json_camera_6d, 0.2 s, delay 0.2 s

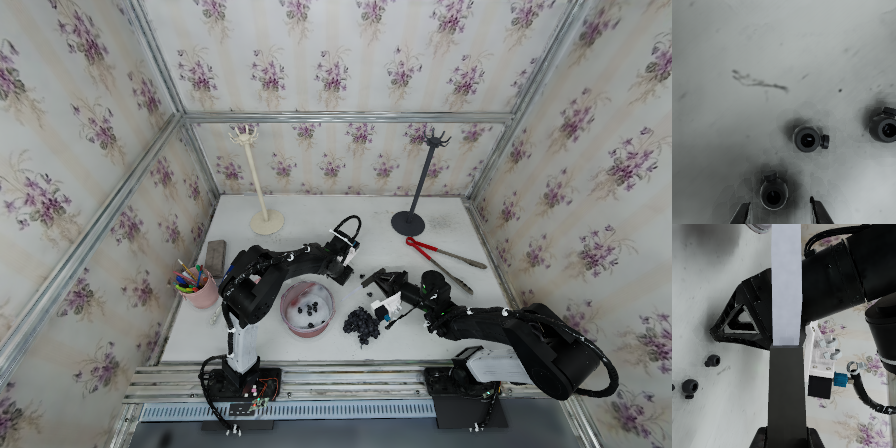R 127 167 843, -78 -30 55, -16 -76 -63, 17. L 21 175 965, 25 34 90, 77 49 -40, 31. Camera 874, 1 -65 -76
{"right": {"position": [0.127, 0.167, 0.843], "rotation": [-0.609, 0.583, -0.538, -0.163, -0.756, -0.634], "gripper": 0.017}, "left": {"position": [0.021, 0.175, 0.965], "rotation": [0.580, -0.802, 0.143, 0.774, 0.489, -0.402], "gripper": 0.031}}

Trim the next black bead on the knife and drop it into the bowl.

{"right": {"position": [0.127, 0.167, 0.843], "rotation": [-0.609, 0.583, -0.538, -0.163, -0.756, -0.634], "gripper": 0.000}, "left": {"position": [0.019, 0.179, 0.977], "rotation": [0.573, -0.804, 0.156, 0.782, 0.481, -0.396], "gripper": 0.032}}
